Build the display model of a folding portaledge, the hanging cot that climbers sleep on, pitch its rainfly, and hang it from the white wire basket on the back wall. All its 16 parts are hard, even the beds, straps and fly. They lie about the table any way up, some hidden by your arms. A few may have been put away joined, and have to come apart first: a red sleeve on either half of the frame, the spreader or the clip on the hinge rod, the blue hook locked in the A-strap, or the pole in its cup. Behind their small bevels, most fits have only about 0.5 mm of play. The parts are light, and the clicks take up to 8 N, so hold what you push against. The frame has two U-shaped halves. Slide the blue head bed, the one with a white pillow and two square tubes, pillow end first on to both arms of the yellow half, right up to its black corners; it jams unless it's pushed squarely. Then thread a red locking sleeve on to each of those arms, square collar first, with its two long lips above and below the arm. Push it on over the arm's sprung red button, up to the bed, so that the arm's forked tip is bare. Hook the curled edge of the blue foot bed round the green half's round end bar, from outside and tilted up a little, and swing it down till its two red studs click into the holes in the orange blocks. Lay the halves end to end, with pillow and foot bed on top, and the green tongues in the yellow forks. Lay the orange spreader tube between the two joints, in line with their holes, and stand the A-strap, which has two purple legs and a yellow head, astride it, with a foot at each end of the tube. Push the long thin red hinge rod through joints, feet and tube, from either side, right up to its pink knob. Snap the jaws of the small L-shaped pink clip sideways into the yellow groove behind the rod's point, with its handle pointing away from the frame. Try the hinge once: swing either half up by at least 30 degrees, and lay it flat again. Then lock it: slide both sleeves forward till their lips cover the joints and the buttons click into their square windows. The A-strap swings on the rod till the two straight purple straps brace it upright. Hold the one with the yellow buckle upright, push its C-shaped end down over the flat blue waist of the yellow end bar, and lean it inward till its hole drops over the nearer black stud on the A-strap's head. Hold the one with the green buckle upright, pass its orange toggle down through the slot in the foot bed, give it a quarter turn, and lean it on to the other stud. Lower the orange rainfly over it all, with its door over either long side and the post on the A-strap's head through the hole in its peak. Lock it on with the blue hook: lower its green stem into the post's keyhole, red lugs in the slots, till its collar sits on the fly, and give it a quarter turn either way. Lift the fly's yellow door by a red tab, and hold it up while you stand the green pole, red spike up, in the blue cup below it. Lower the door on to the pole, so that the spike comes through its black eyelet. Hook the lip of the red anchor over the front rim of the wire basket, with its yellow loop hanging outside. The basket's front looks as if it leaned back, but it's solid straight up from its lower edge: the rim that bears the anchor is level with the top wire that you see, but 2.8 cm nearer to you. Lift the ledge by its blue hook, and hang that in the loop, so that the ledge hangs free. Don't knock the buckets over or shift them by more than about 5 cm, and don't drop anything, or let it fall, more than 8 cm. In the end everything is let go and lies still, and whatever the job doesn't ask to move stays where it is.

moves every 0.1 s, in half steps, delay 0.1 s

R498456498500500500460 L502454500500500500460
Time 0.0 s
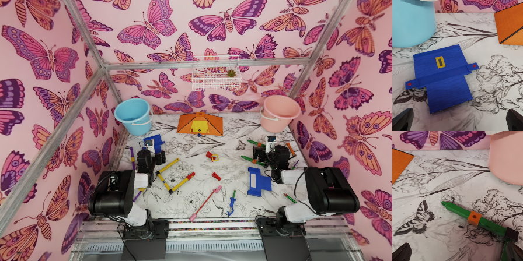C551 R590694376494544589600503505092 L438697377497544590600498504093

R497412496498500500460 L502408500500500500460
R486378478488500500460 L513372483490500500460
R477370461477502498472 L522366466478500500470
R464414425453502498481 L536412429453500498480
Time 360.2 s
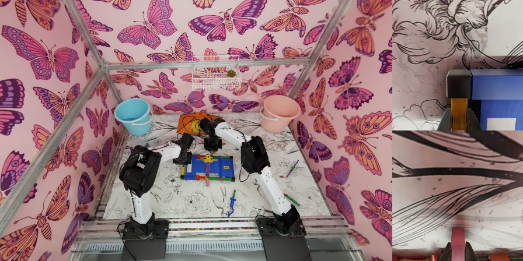C551 R521713383499600500600501493011 L480715368502596528600499497014

R459502497499496506490 L511500494497504494490
R451502497500496510490 L517500493497504492490
R463504496500498510490 L517500493497504494490
R467504496500498510490 L517500493497504494490
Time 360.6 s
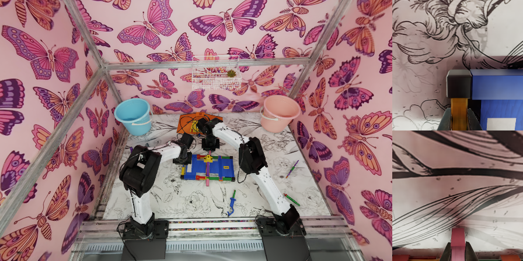C551 R518712383499600501600501494011 L480715368502596528600499497014

R465504496498500511490 L519500491497504492490
R466504494498500511490 L517500493497504492490
R468504493498498511490 L517500493497504492490
R475504494497500509490 L513500494497504494490
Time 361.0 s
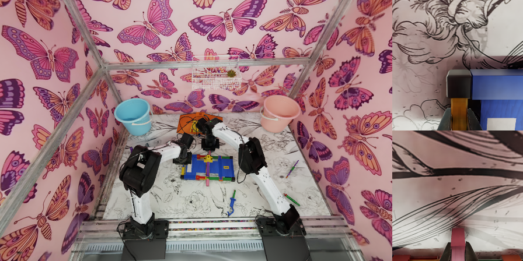C551 R517712383499600501600501494011 L480715368502596528600499497014

R481502493497500507490 L509500496499502496490
R487502494497500505490 L506500497
R493502495496502503490 L504500499
R498502498 L502500500500500498490
R500502498498502500490 L500500500
R502502500 L500500500500500500490
R504502501 L500500500
R504502501
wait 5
R505492503500502500516
R509484506504500497516
R509484506504500497514
R507484507
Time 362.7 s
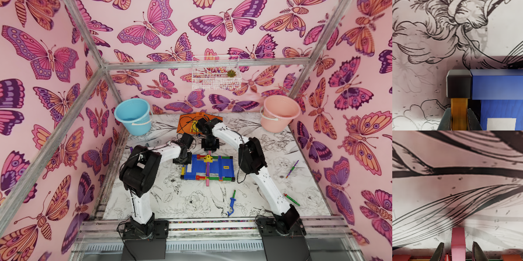C551 R517713383499600501600501494026 L480715368502596528600499497014

R507484507
R507484507
R508466499
R508450490502500500500
R513418479504498501500
R515388473507498505500
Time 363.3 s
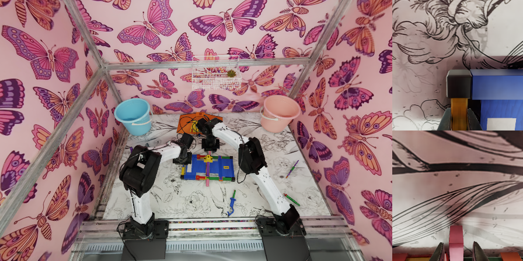C551 R518712382500600500600500494026 L480715368502596528600499497014

R519348468514498510500
R516322475523500516500
R511360484521500515500
R515370483523496516500
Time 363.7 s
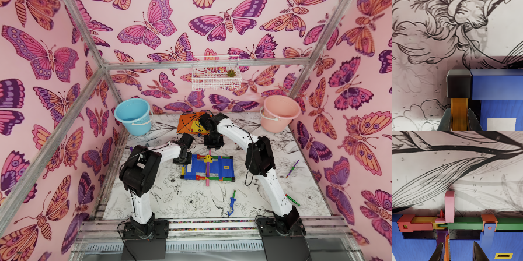C551 R521695378496600504600504494026 L480715368502596528600499497014

R522380478523492516500
R524392473526482518500
R517386481533470525500
R510402490537462528500
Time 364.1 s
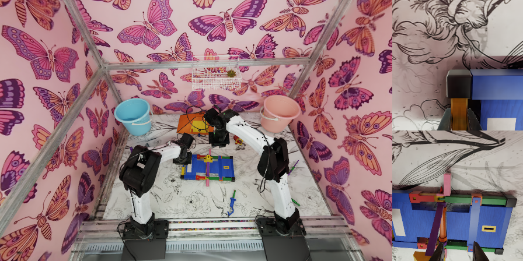C551 R525681372491599510600509499026 L480715368502596528600499497014

R505422495538458530500
R502440498537454528500
R496448501537452528500
R492450503539450527500
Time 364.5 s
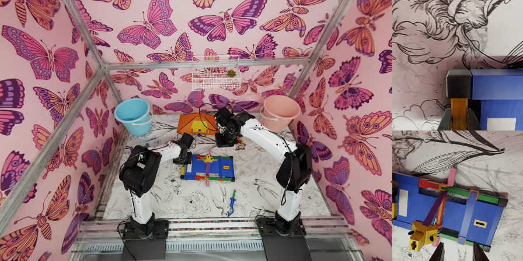C551 R529674368480596518597517518026 L480715368502596528600499497014

R492450503542448529500
R492452503542448529500
R492452503542448529500
R491450504542446529500
